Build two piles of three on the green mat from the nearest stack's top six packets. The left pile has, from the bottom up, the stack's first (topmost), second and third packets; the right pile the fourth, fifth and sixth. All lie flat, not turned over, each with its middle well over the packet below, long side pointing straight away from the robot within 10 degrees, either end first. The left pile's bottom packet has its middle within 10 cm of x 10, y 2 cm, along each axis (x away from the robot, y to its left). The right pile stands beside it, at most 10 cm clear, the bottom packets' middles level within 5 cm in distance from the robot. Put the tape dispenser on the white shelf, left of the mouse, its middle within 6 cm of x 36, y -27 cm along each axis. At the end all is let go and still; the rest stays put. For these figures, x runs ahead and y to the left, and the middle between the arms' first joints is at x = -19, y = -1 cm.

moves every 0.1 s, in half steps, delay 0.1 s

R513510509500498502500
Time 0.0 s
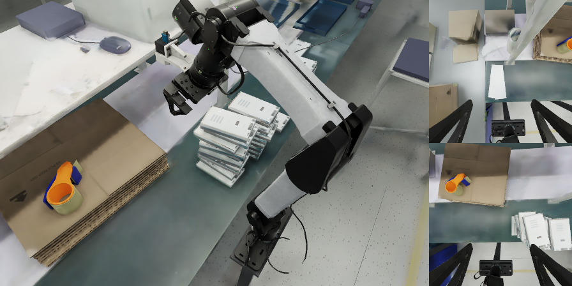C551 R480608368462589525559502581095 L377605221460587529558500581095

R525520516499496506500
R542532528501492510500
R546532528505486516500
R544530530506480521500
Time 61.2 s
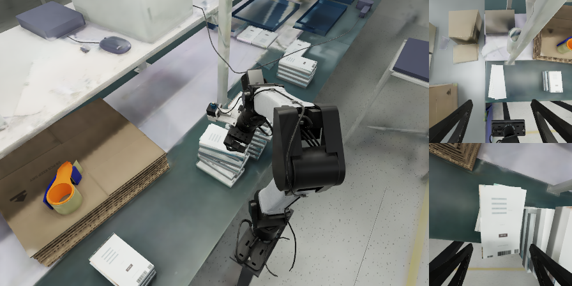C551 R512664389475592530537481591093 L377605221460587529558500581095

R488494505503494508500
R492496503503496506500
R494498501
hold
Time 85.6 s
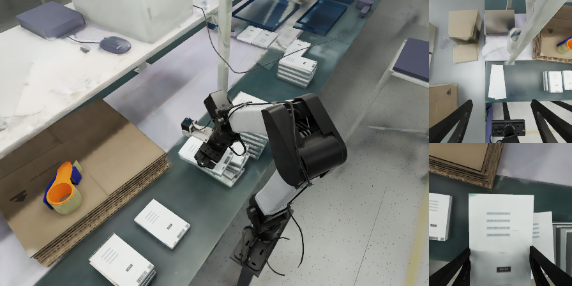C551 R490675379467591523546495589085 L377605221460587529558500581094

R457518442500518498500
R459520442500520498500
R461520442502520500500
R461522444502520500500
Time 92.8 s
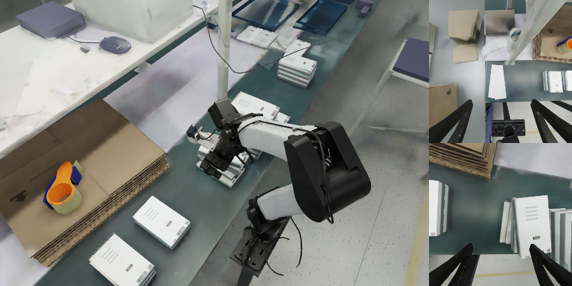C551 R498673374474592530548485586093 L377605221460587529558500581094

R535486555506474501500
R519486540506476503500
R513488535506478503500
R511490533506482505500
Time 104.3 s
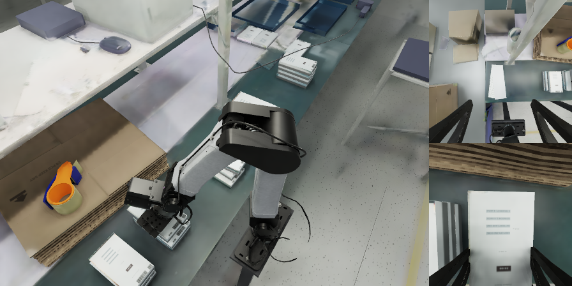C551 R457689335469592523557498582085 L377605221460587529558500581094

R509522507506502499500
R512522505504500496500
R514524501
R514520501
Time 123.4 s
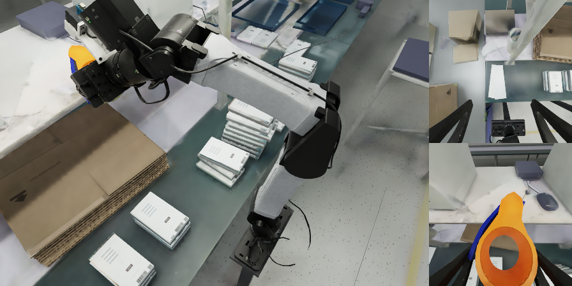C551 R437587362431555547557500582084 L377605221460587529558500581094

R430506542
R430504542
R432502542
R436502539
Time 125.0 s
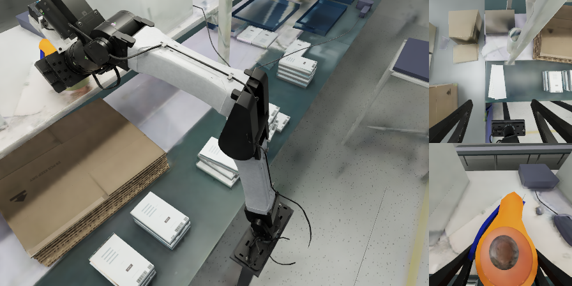C551 R413594378431555547557500582084 L377605221460587529558500581094

R496518502
R498514500
R498510498
R500512498
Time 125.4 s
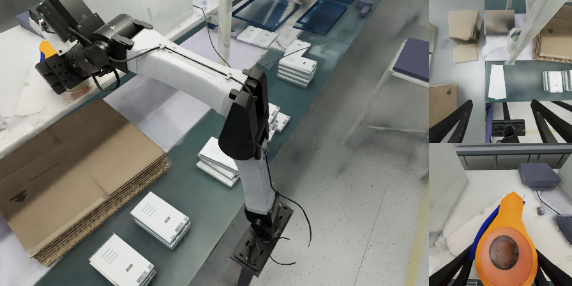C551 R412595379431555547557500582084 L377605221460587529558500581094

R500512498
R500512498
R500510498
R500508498
R500504498
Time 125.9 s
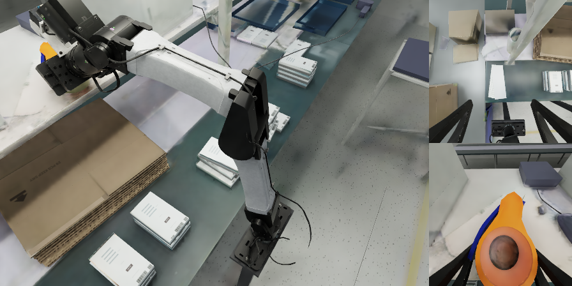C551 R412596379431555547556500583084 L377605221460587529558500581094

hold
hold
R500498500500500500514
R500496500500500500511
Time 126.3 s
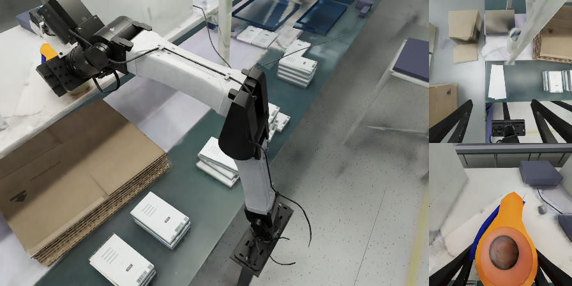C551 R412596379431555547556500583085 L377605221460587529558500581094

R506490497500500500509
R513484493
R521474486
R532462479
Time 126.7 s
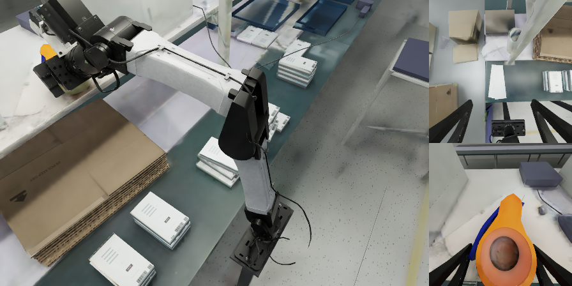C551 R412596379431555547556500583093 L377605221460587529558500581094

R545452472
R557442465
R564440459
R568446454
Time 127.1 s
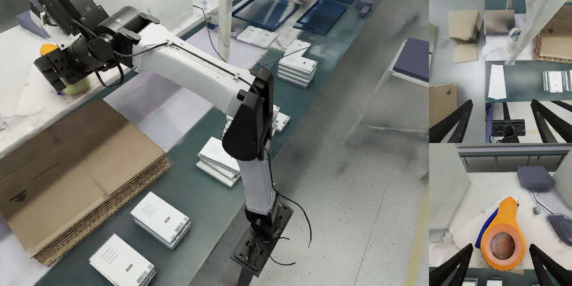C551 R416590377430554547556501583093 L377605221460587529558500581094

R570458452
R568468454499502494500
R553482465497502494500
R549488468497504494500
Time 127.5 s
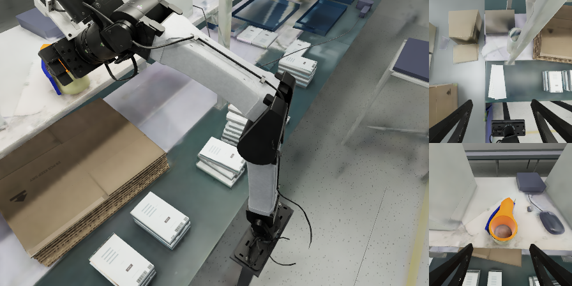C551 R423582371429552547555500583093 L377605221460587529558500581094

R545496472497504492500
R545498472497504492500
R542496476497504494500
R540498479497504494500
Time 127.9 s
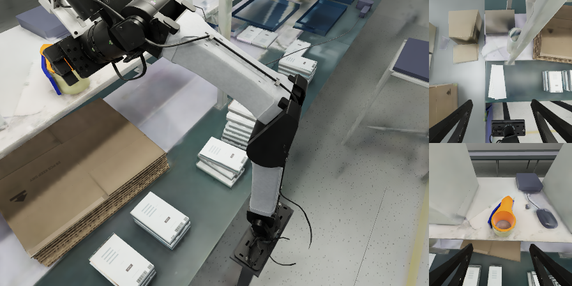C551 R428579367429552547555500584093 L377605221460587529558500581094

R534504481497504494500
R530508481497502492500
R530510483495502492500
R530508483495504493500
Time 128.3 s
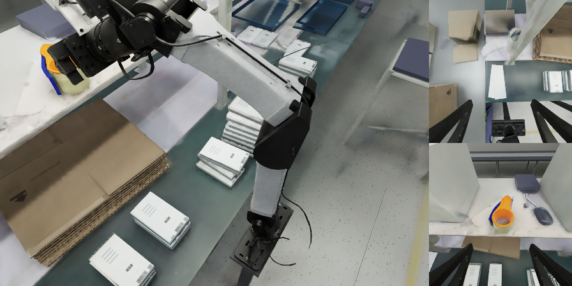C551 R432576365429552547555500583093 L377605221460587529558500581094

R530506483497504494500
R525506484497504494500
R521508488497502494500
R517512491497504494500
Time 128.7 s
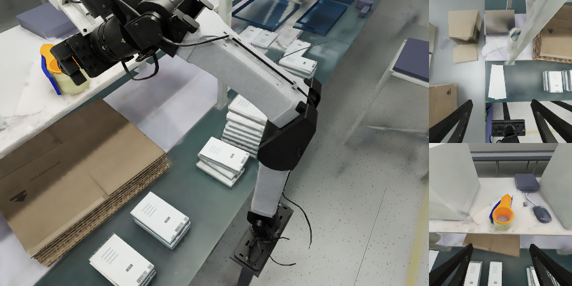C551 R434576364429552547555500583093 L377605221460587529558500581094

R515512493497502494500
R515512493497502494500
R515510493497502494500
R513508493497502494500
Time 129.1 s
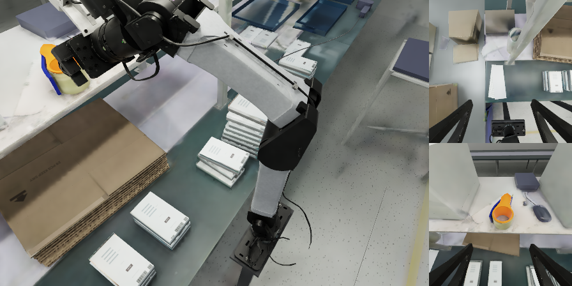C551 R434576364429553547555500583093 L377605221460587529558500581094

R508506495
R506502497
R502496500
R500492500
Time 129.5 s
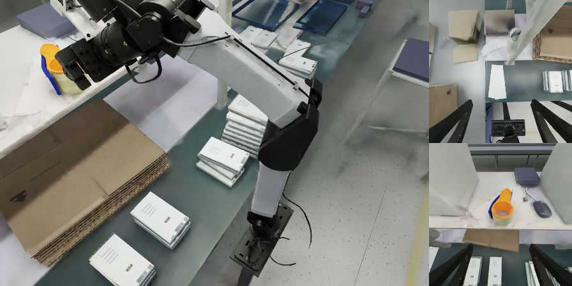C551 R436578363431556547556500583093 L377605221460587529558500581094

R500492500
R498494500
hold
hold
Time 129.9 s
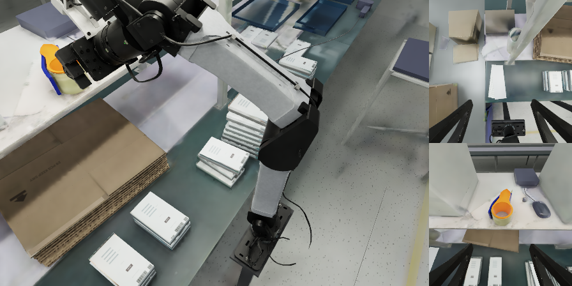C551 R436577363431556547556500583093 L377605221460587529558500581094

hold
hold
hold
hold
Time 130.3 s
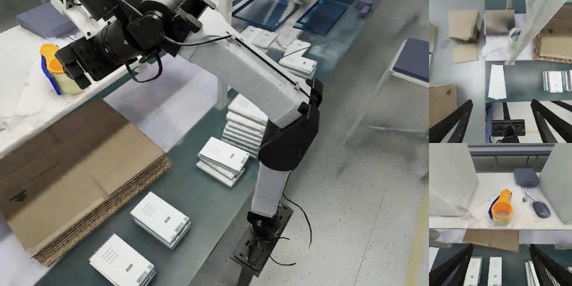C551 R436577363431556547556500583093 L377605221460587529558500581094

hold
hold
hold
hold
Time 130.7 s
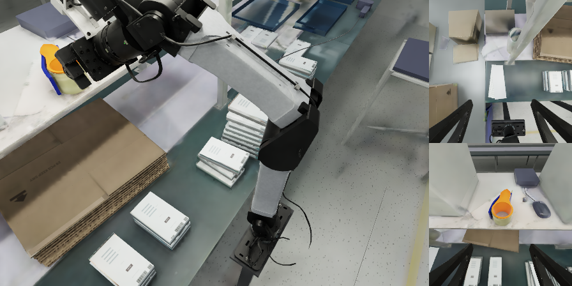C551 R436577363431556547556500583093 L377605221460587529558500581094

hold
hold
hold
hold
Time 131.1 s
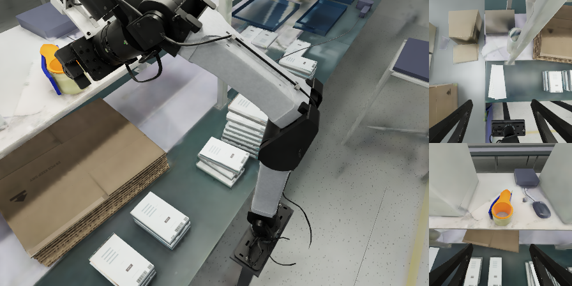C551 R436577363431555547556500583093 L377605221460587529558500581094

done
